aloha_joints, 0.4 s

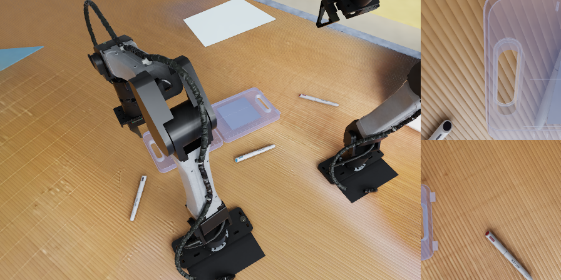R joints -14 77 97 -85 -6 -10, 270 -279 295, 44 -1 -90, -4 -100 -1, 93. L joints 8 104 85 -77 0 7, 309 273 106, -10 -2 -99, 2 -100 2, 27. Camera -178 332 720, 50 -27 -82, -47 -88 0
[0.141, 1.820, 1.486, -1.339, 0.008, 0.128, 0.28, -0.241, 1.346, 1.696, -1.478, -0.098, -0.178, 1.00]

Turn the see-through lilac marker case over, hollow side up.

[0.130, 1.892, 1.440, -1.298, -0.011, 0.117, 0.28, -0.241, 1.346, 1.696, -1.478, -0.098, -0.178, 1.00]
